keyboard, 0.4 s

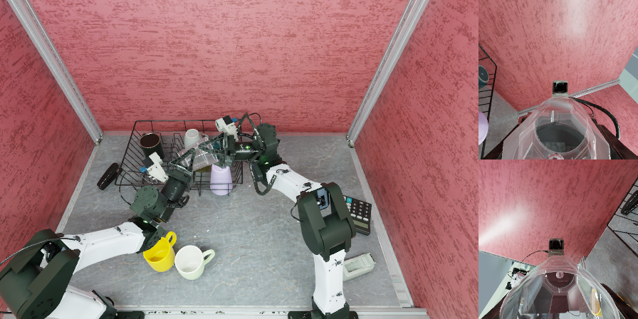R -100 586 502, -99 -6 -9, -9 94 33, 79. L -129 589 486, 41 -23 88, 10 -95 -29, 69. Camera 879, 1 78 63, 100 -1 0

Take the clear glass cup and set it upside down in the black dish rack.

R> z20 L> d1 f1 s1 x41
